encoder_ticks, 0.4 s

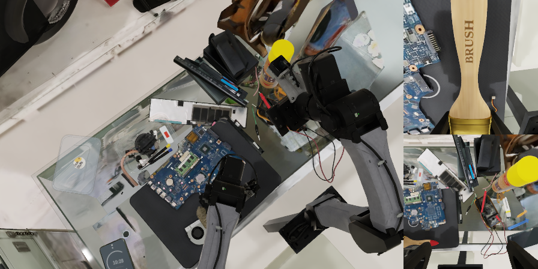R joints -13 77 100 -85 -5 -12, 276 -276 302, 46 -1 -89, 0 -100 1, 92. L joints -53 102 79 -69 0 42, 189 -19 80, -3 5 -100, -99 10 3, 43. Camera 161 59 1133, 20 -16 -97, -62 -78 0
1899,2927,3182,1084,1994,1915,92,1441,3211,2942,1264,2052,2529,43

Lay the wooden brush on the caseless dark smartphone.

1899,2927,3182,1084,1994,1915,92,1536,3085,2837,1273,2055,2439,33
